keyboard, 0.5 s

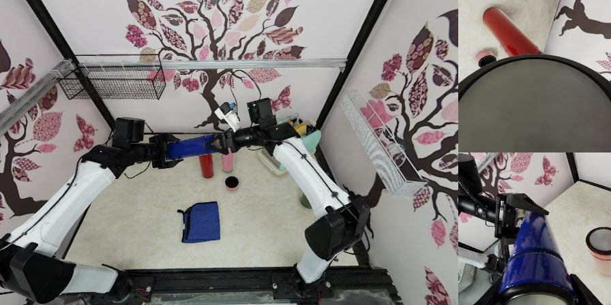R -52 453 418, -91 38 13, 33 52 79, 63. L -183 510 437, 58 59 57, -14 -61 78, 65. Camera 798, 0 77 64, 100 0 0

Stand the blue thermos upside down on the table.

R> d9 r2 s4 i54 q24 l7 x41 L> r1 x41
